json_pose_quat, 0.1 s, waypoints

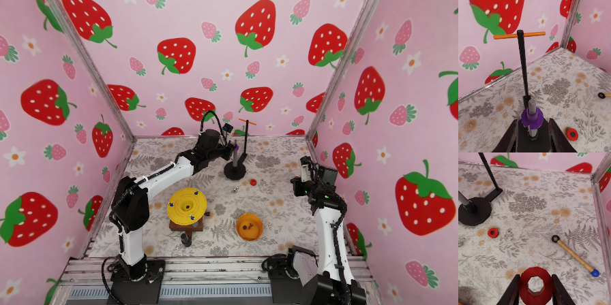R 290 -346 208, 75 8 -66, 10 -99 0, 34. L 458 -71 255, 70 -57 -42, -63 -77 1, 33. Camera -126 -56 898, 64 0 -77, -1 -100 -1
{"right": {"position": [0.290, -0.346, 0.208], "rotation": [0.021, -0.910, -0.048, -0.411], "gripper": 0.034}, "left": {"position": [0.458, -0.071, 0.255], "rotation": [0.182, 0.795, -0.282, 0.504], "gripper": 0.033}}

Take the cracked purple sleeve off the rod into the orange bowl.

{"right": {"rotation": [0.020, -0.910, -0.047, -0.411], "gripper": 0.028}, "left": {"position": [0.471, -0.080, 0.235], "rotation": [0.179, 0.798, -0.279, 0.504]}}
